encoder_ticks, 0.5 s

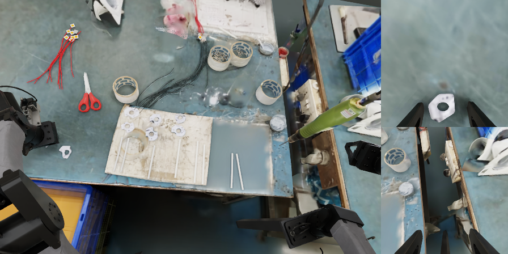R joints -30 39 51 -62 0 -2, 176 -407 215, 57 -31 -76, -48 -88 1, 60. L joints 18 133 105 -48 4 14, 479 457 14, 24 1 -97, 6 -100 0, 57. Camera 141 162 755, 34 -21 -92, -27 -96 12
1701,2488,2634,1347,2043,2029,60,2254,3559,3243,1500,2096,2206,57

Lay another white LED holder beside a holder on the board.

1701,2488,2634,1347,2043,2029,60,2258,3587,3235,1509,2109,2220,51
